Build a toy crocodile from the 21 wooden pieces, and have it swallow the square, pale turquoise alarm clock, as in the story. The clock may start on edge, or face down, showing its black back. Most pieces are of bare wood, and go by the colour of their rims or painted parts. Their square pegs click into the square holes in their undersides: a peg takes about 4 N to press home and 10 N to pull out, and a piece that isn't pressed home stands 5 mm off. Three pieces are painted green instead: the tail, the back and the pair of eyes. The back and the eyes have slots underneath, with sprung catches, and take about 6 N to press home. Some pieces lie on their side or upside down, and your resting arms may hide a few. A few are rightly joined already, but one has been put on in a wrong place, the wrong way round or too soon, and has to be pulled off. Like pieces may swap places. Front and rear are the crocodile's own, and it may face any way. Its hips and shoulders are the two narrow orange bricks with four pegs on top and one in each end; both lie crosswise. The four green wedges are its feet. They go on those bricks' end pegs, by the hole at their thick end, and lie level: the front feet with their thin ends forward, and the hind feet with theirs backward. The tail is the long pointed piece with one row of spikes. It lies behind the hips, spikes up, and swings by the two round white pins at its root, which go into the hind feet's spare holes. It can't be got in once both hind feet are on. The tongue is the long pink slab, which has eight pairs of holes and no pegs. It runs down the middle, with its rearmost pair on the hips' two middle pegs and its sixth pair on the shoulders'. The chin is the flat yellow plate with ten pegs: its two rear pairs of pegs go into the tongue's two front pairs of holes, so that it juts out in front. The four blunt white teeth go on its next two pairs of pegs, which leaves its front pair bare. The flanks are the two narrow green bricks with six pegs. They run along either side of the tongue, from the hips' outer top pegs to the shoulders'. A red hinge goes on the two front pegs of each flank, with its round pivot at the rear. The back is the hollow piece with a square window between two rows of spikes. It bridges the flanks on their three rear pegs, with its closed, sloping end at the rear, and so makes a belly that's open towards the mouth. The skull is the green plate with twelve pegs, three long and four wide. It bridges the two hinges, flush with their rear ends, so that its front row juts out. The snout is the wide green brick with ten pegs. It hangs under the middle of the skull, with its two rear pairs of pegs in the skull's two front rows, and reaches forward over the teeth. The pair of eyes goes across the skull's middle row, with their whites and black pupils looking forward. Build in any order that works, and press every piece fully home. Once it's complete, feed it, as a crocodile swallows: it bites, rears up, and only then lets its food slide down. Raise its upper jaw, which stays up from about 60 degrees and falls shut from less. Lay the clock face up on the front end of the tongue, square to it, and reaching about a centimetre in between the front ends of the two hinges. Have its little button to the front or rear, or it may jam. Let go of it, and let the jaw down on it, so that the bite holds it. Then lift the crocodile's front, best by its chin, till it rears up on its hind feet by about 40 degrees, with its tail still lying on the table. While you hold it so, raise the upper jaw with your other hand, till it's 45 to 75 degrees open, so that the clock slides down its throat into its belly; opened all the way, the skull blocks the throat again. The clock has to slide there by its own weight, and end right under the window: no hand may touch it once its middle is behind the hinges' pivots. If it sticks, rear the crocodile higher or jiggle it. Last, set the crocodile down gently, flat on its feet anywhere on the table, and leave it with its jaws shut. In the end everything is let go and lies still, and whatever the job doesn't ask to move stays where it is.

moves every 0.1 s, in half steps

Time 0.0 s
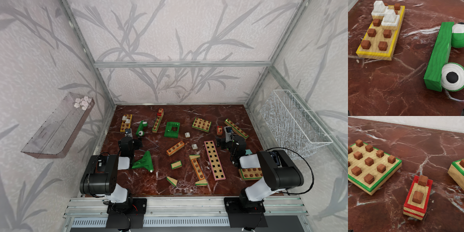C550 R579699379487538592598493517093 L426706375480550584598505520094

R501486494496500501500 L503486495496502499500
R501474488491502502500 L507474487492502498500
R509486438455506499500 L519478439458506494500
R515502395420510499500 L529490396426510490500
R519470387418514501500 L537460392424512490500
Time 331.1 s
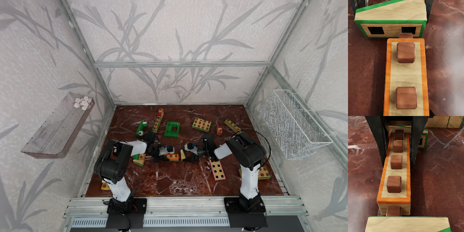C550 R511712349407537500500499600063 L490718346568573500501500400031

L491524486492500508490
L491524486492500508490
L491524487492500508490
L491524486492500508490
L491524486492500508490
R500502500502498500490 L489524487492498508490
R500504500 L485524486493498511490
R500508500 L487524487493498511490
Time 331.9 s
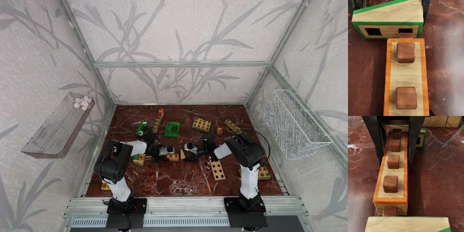C550 R510713350407537501500499600063 L490718346568573500501500400031

R500508500 L487524487493498511490
R496504501 L487524487491498510490
R494502499 L487524487491498510490
R488502497 L487524487493498511490
R484502496 L487524487493498511490
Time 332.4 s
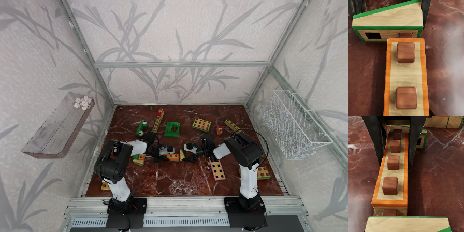C550 R509713350407536500499498600063 L490718346568573500501500400031

R484500498 L487524487493498511490
R488500499 L487524487493498511490
R482494498503498503490 L488526483491498510490
R476486498505496505490 L488530481491500510490
R468478496508492508490 L489532477489500512490
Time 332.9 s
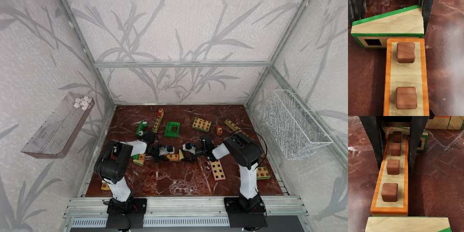C550 R508713350407536500499498600063 L490718346568573500501500400031

R463468493512490511490 L492534473489502512490
R459460492517488514490 L493538469487502511490
R451450490520484517490 L494540466487504511490
R455450489520484517490 L494540466487504511490
R455452491520484517490 L494540466487502511490
R455452491520484517490 L494540466487502511490
R455452491520484517490 L494540466487502511490
R468466494516488512490 L493536471487502511490
R480480497511494507490 L489532477489500510490
R494490501506498501490 L488528483491498510490
R508500502502500499490 L485524486491498510490
R506500501 L487524487491498510490
R506500499 L487524487491498510490
R506500499 L487524487491498510490
R506500499 L487524487491498510490
R506500499 L487524487491498510490
R506500499 L487524487491498510490
R504500499 L487524487491498510490
R504500499 L487524487491498510490
R503500497 L487524487491498510490
R503500497 L487524487491498510490
R503500497 L487524487491498510490
R503500497 L487524487491498510490
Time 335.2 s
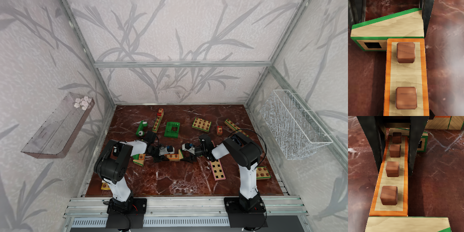C550 R507713350407536500499499600063 L490718346568573501501500400031

R503500497 L487524487491498510490
R500502500500500500522 L487524487491498510490
R495502505500502502522 L485524486491498510490
R495502505500502502520 L485524486491498510490
R495500505 L485524486491498510490
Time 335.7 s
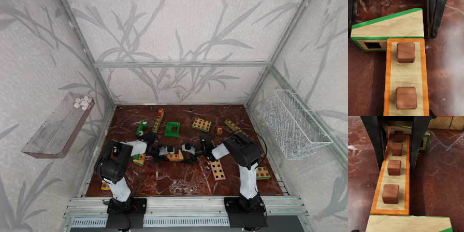C550 R507713349407537500498497600083 L490718345568573500501500400031

R494500507495504503500 L485524486491498510490
R494500507495504503500 L485524486491498510490
R494498507495504503500 L485524486491498510490
R494498507495504503500 L485524486491498510490
R502490507495504503500 L485524486491498510490
R511480507496504501500 L485524486491498510490
